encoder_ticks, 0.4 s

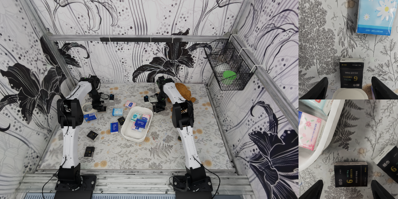R joints 15 148 137 -77 -15 -79, 476 -131 49, -2 27 -96, 100 8 0, 80. L joints -2 141 125 -73 9 82, 482 264 51, 3 -14 -99, -99 -11 -2, 73. Camera -142 -84 888, 63 1 -77, 1 -100 0
2216,3734,3612,1175,1873,1146,80,2026,3649,3475,1219,2153,2979,73

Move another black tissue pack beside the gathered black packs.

2216,3733,3617,1175,1874,1147,81,2025,3654,3478,1211,2149,2981,72
